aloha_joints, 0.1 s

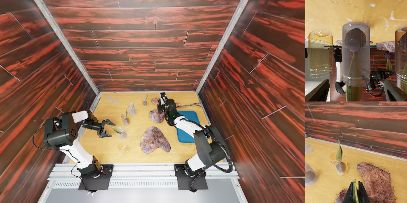R joints 22 92 51 24 -1 1, 451 -120 202, 88 38 -29, 39 -92 -3, 9. L joints 19 110 63 -84 56 -43, 245 244 106, -9 -90 -43, 100 -10 1, 83. Camera -46 -66 797, 64 0 -77, -1 -100 -1
[0.324, 1.926, 1.103, -1.462, 0.969, -0.748, 0.90, 0.385, 1.613, 0.897, 0.424, -0.023, 0.025, 0.09]

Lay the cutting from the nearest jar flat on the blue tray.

[0.321, 1.907, 1.087, -1.454, 0.985, -0.778, 0.91, 0.276, 1.520, 1.016, 0.240, 0.008, 0.260, 0.00]
